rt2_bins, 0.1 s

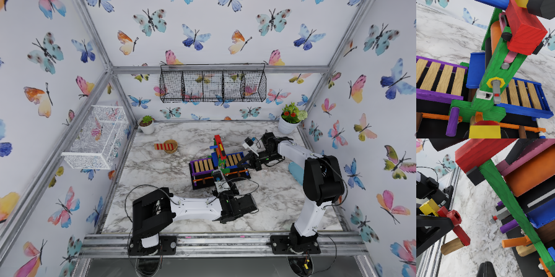R 305 -83 163, -17 94 -30, 84 -2 -54, 0. L 240 1 159, 95 8 -30, 18 -93 32, 19. Camera -117 68 881, 63 0 -78, -1 -100 0

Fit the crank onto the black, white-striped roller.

0 128 127 127 127 132 127 255 131 127 125 130 128 129 255
